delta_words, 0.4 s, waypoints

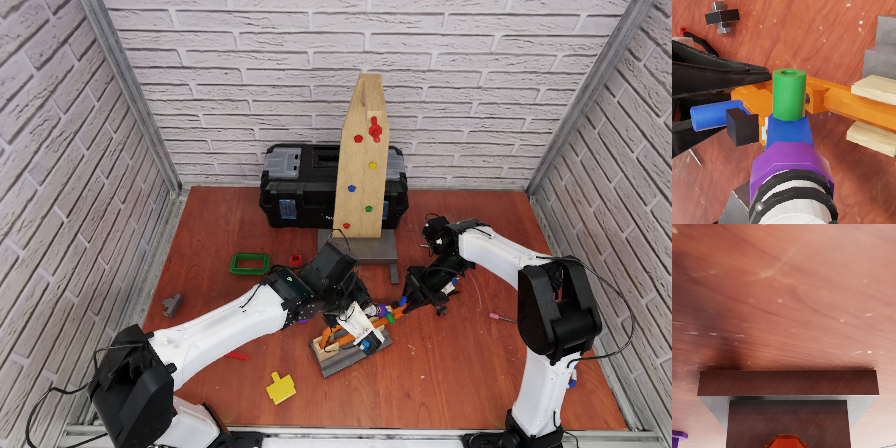R 175 813 407, -54 80 -27, 44 0 -90, 16. L 70 721 367, 60 75 29, -66 66 -35, 20. Camera 887, 1 78 63, 100 -1 0

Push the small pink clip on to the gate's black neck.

R right 2 away 2 tipaway 0 close 16 L left 5 up 1 away 9 tipaway 1 tipleft 1 close 6
